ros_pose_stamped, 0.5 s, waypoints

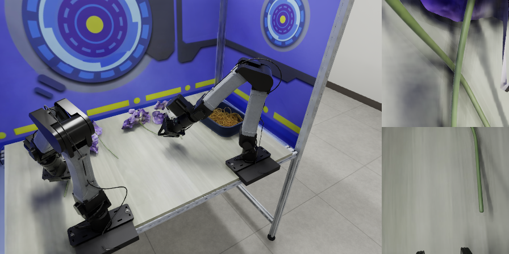R 268 -40 80, 59 44 -68, 2 -85 -53, 27. L 276 374 20, 38 -13 -91, -33 -94 0, 24. Camera -581 316 765, 70 -41 -58, -51 -86 0
right_pose: {position: {x: 0.2682, y: -0.0404, z: 0.0795}, orientation: {x: -0.912, y: 0.078, z: -0.302, w: 0.266}}
right_gripper: {position: 0.0269}
left_pose: {position: {x: 0.2761, y: 0.3742, z: 0.0203}, orientation: {x: 0.964, y: -0.164, z: 0.205, w: 0.033}}
left_gripper: {position: 0.0239}

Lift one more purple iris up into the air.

right_pose: {position: {x: 0.2604, y: 0.0000, z: 0.1558}, orientation: {x: -0.890, y: 0.108, z: -0.331, w: 0.294}}
right_gripper: {position: 0.0273}
left_pose: {position: {x: 0.2736, y: 0.3715, z: 0.0125}, orientation: {x: 0.969, y: -0.162, z: 0.186, w: 0.032}}
left_gripper: {position: 0.0240}
